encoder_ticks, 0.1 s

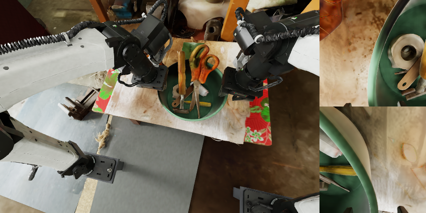R joints 27 104 83 -65 -10 32, 296 -124 426, -3 18 -98, -7 -98 -17, 42. L joints -33 98 74 -51 3 -28, 301 103 425, 18 -19 -96, -11 -98 17, 44. Camera 56 -1 877, 34 17 -92, 20 -97 -10
2360,3228,2989,1304,1939,2411,42,1675,3160,2888,1464,2086,1731,44

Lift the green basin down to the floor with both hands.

2371,3244,2961,1363,1939,2422,42,1671,3179,2863,1529,2082,1728,44
